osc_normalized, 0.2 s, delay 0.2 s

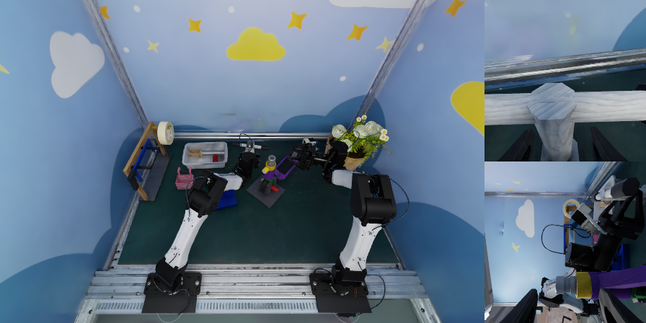R 456 -166 224, 27 96 0, 0 0 -100, 59. L 590 6 84, 96 -16 -24, -16 -99 2, 57. Camera -142 54 870, 65 0 -76, 0 -100 0

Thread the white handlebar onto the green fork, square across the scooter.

[0.000, 0.000, 0.000, 0.000, 0.000, 0.000, -0.21, 0.002, -0.003, -0.001, 0.000, 0.000, 0.000, -0.23]
